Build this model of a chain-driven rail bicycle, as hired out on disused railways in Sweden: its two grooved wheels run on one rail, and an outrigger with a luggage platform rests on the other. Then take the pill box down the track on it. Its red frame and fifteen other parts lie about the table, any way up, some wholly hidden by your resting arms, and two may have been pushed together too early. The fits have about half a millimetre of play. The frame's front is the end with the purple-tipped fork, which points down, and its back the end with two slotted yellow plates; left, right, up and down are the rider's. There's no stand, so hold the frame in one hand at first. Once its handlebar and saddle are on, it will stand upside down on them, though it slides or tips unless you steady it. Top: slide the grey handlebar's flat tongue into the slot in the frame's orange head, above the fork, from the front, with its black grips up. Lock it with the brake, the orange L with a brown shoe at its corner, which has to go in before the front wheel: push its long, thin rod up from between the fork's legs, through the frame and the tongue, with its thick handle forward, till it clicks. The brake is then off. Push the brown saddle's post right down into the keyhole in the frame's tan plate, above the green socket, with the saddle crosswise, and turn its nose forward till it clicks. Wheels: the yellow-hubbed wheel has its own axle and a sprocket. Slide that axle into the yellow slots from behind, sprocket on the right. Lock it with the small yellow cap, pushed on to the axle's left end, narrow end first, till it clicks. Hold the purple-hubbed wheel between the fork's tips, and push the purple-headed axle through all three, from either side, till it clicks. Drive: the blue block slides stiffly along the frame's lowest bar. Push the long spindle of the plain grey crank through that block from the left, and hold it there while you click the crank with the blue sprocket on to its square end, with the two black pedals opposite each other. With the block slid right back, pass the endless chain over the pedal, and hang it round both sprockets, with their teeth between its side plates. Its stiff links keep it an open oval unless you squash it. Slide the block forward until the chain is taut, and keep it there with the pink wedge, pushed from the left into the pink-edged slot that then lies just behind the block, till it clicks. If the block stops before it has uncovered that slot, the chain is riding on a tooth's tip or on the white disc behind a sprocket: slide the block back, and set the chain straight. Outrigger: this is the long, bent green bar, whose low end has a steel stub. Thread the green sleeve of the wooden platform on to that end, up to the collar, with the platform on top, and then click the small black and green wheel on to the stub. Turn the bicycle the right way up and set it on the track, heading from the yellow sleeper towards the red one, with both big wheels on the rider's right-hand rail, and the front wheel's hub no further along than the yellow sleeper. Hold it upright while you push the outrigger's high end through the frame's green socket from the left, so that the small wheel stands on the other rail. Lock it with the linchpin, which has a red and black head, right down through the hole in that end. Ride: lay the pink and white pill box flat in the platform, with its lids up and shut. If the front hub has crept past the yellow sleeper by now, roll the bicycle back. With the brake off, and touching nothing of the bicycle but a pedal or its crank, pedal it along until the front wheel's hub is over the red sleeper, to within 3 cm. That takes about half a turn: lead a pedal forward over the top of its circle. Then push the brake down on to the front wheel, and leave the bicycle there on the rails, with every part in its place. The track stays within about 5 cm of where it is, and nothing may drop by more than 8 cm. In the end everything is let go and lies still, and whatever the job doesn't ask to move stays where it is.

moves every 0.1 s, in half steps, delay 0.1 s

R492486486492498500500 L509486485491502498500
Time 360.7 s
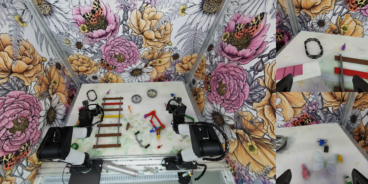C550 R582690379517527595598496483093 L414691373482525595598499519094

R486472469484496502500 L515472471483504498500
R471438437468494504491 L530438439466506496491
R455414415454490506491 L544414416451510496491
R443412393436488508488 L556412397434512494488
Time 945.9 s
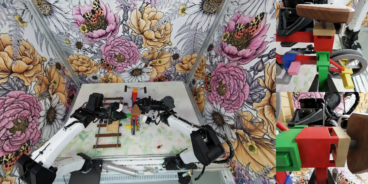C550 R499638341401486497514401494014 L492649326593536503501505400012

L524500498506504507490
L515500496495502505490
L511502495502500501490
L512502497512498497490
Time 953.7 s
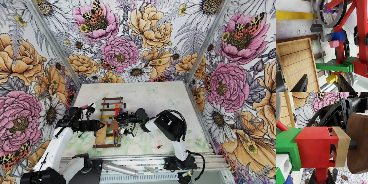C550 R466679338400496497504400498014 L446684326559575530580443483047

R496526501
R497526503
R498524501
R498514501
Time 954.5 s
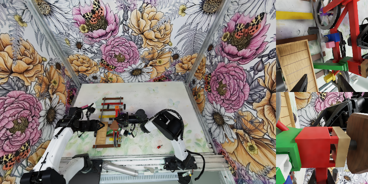C550 R465682337400497497503400500014 L446684326559575530580443482047

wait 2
R501502504
R499506504
R499512504
R499516504
R499520504
R499518504498500501490
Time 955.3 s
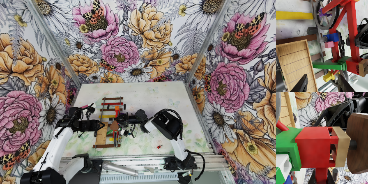C550 R465684337400497497503400500014 L446684326559575530580443482047

R499516504
R502512506
R499514504498500499490
R497520503495500495490
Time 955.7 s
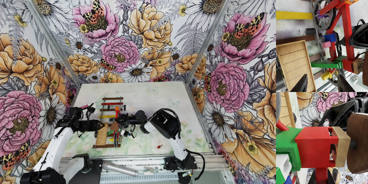C550 R465686337400497497503400501014 L446684326559575530580443482047

R501524504494500493490
R507526502492500492490
R503520503494500493490
R501514504497500495490
R501508502497498497490
R501502504499500498490
R501504504
R499504504
R501504504
R501504504
R501504504
R502504506
R499504504
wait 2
R500504500500500500532
R500504500501502502532
R500508500501502502525
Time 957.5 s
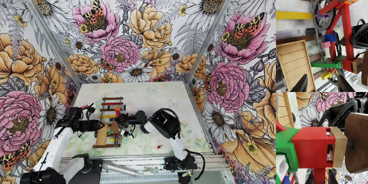C550 R465684338400494496506400498031 L446684326559575530580443482047

R502534499492502492500
R504528501492502492500
R504522501492502492500
R504522499492502492500
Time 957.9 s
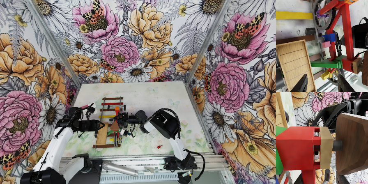C550 R465683338400492496508400497045 L446684326559575530580443482047

R502522499494502491500
R502522499494502491500
R504522501494502491500
R504522501494502491500
R504522499494502491500
R512522499494502491500
R523522500494502491500
R543524499494502491500
R560524501494500493500
R573526502494498493500
R576524497494496493500
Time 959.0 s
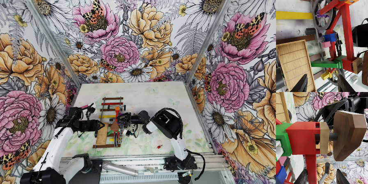C550 R471683339400493499507400498045 L446684326559575530580443482047

R576528482488496487500
R573530473482498480500
R575538462473504466500
R574552458463508452500
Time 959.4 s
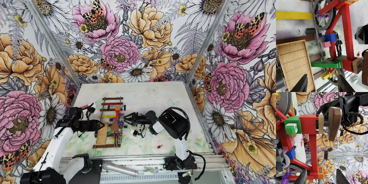C550 R483682338400496502504400499045 L446684326559575530580443482047

R579574453450514436495
R583594452442518426495
R592620449431524417495
R603640444423528410500
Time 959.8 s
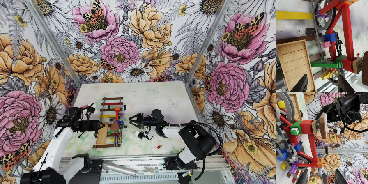C550 R493677333401513509488401509040 L446684326559575530580443482047

R615652435417530404500
R624646427417530402500
R626630422417530404495
R631616416419530403494
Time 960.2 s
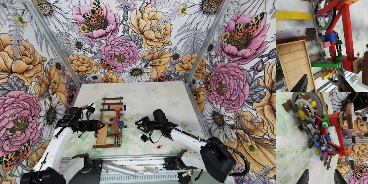C550 R505687328414548516460416537038 L446684326559575530580443482047

R635610409420530405494
R638604404420530407500
R637594400421532411500
R637582398424532412500
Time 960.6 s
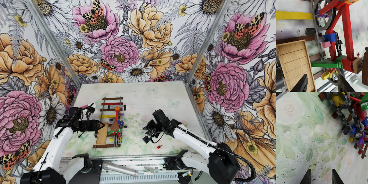C550 R520697321440579510443448563032 L446684326559575530580443482047

R631574400425530416500
R629566398427530418500
R611550409437524432500
R594536418446520442500
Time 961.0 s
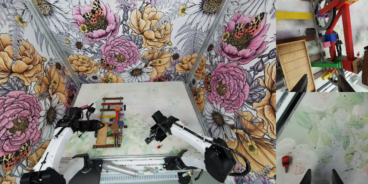C550 R534705314469595496442485580032 L446684326559575530580443482047

R569522432456514460500
R551514441463510470500
R540508446470506479500
R534508450470504481500
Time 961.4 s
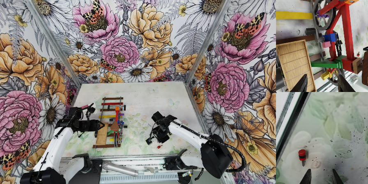C550 R540708311482598489447499584032 L446684326559575530580443482047

R533508450471502483500
R531506451471502485500
R529506453474502486500
R525502460479502489500
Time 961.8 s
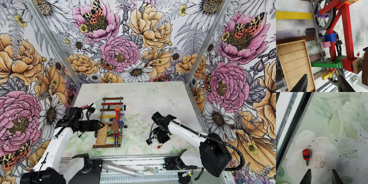C550 R542709309485598485447505585031 L446684326559575530580443482047

R518500466483500492500
R512498474486500495500
R508498481491500496500
R503498489494500500500
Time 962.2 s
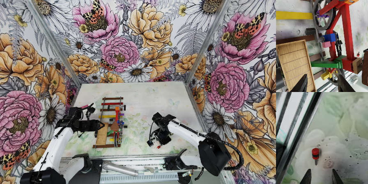C550 R544709306489597479448512585031 L446684326559575530580443482047

R500500494
hold
hold
hold
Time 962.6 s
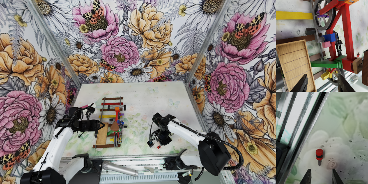C550 R544709305489597477449515584031 L446684326559575530580443482047

hold
R499510498
R501520496
R501534489
R501542487501500498500
R499540490
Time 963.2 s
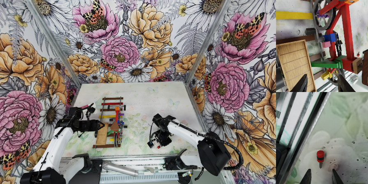C550 R545711304489596476449515585031 L446684326559575530580443482047

R495536495
R494532500
R494528500
R494526500
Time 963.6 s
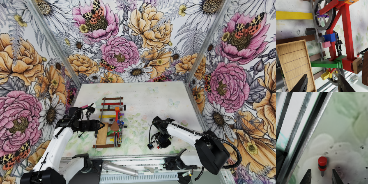C550 R545716302490596476449516585031 L446684326559575530580443482047

R495520497
R497522497
R497522495
R497520495
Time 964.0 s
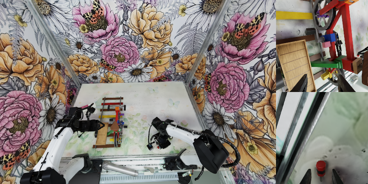C550 R545718302489597477450515585031 L446684326559575530580443482047

R497516497
R498510499
R499510498500500500494
R501508496500500500495
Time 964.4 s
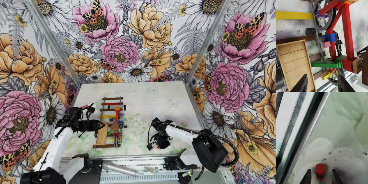C550 R544719302489597477450514585030 L446684326559575530580443482047

R501508496
R501506496
R498504499
hold
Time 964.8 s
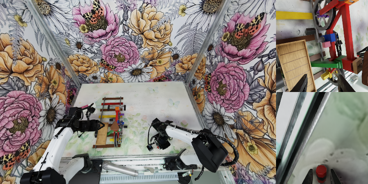C550 R544720302489597477450515585027 L446684326559575530580443482047

hold
hold
hold
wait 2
R502500499500500500473
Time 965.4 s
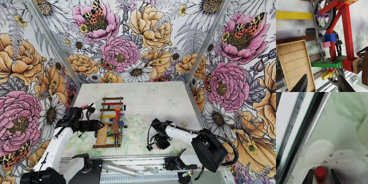C550 R544720302489597477450514585027 L446684326559575530580443482047

R502500499500500500473
R502500499500500500487
R500498500500500500487
R500498500500500500487
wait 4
R500488500
R500478500
R500458500
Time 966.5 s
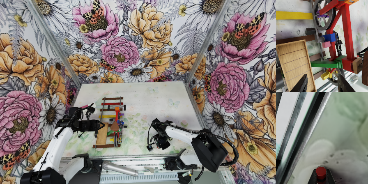C550 R544720301489597477450515585014 L446684326559575530580443482047

R497442505
R495446505
R501460502
R501478498
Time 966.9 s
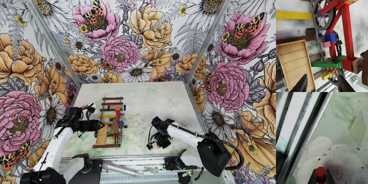C550 R544714302488597478450513585014 L446684326559575530580443482047

R497486503499502502490
R475486517503510512490
R456486530505516519490
R435482546508524531490
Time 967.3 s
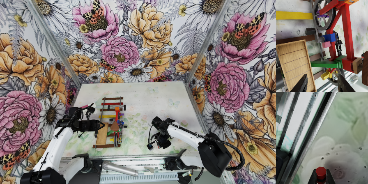C550 R544713301488596476451515586014 L446684326559575530580443482047

R418478558510530539490
R408472567512532545490
R403466573510534547490
R398456578508534554490
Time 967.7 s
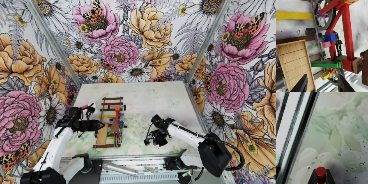C550 R535711306471594481460506591014 L446684327559575530580443482047

R395446581506534556490
R394434583506532563490
R392422584504530565490
R394408583503528567490
